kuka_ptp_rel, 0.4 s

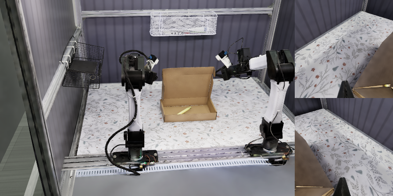R joints 4 94 63 -4 -41 -25, 438 -164 190, 57 70 -42, 77 -64 -1, 0. L joints -4 94 62 -3 42 24, 434 169 182, 57 -70 -43, -77 -64 2, 0. Camera -997 331 889, 86 -7 -50, -8 -100 0

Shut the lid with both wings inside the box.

R: PTP_REL {A1 3.36, A2 0.98, A3 1.38, A4 -0.98, A5 -2.24, A6 -2.63}
L: PTP_REL {A1 -3.49, A2 0.74, A3 1.04, A4 -0.94, A5 1.96, A6 2.41}
